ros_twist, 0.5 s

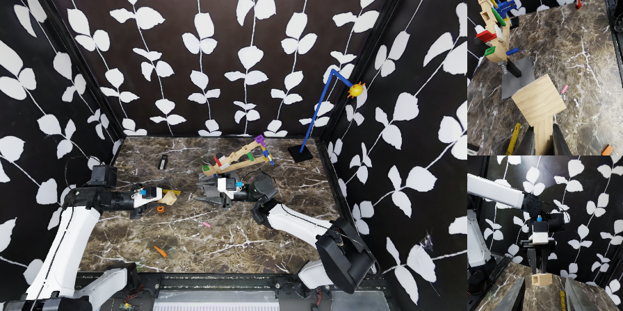R 204 47 330, -9 97 20, 95 3 30, 43. L 214 190 241, 29 -76 -58, -95 -15 -28, 15. Camera -118 -48 892, 64 -1 -77, 0 -100 1

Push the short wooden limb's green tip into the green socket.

right_twist: {linear: {x: -0.008, y: 0.029, z: 0.012}, angular: {x: 0.02, y: -0.04, z: 0.08}}
right_gripper: {position: 0.043}
left_twist: {linear: {x: -0.033, y: -0.065, z: 0.148}, angular: {x: -0.36, y: -0.18, z: -0.10}}
left_gripper: {position: 0.000}
